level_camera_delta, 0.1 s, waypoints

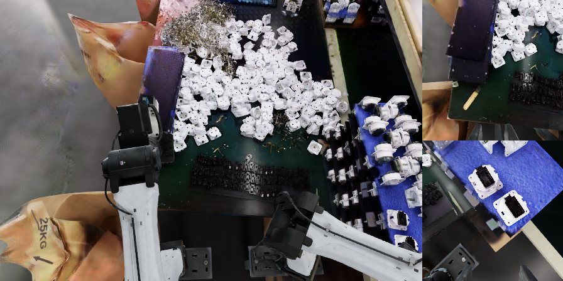R 409 630 21, 35 86 37, 74 -1 -67, 43. L -134 628 290, -1 83 55, 100 0 3, 22. Camera 982, 0 90 43, 100 0 0

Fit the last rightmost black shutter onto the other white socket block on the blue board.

R496497508505501499501 L500500500500499499501
